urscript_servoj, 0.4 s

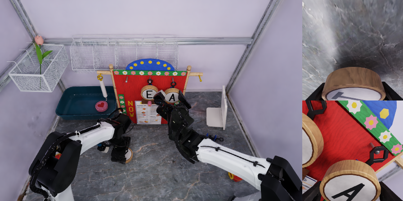R joints 43 87 57 29 44 -40, 407 -98 316, 100 -4 -1, -2 -77 64, 77. L joints -28 107 68 -50 9 -110, 277 127 31, -7 -15 -99, 99 -15 -4, 78. Camera -57 18 817, 66 -4 -75, -3 -100 2
servoj([0.7547, 1.5137, 0.9878, 0.5123, 0.7718, -0.7020]) # right
rq_move(35) # right
servoj([-0.4858, 1.8637, 1.1844, -0.8734, 0.1602, -1.9224]) # left
rq_move(35) # left

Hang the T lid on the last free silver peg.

rq_move(73) # right
servoj([-0.4808, 1.8227, 1.2104, -0.8956, 0.1624, -1.9170]) # left
rq_move(72) # left
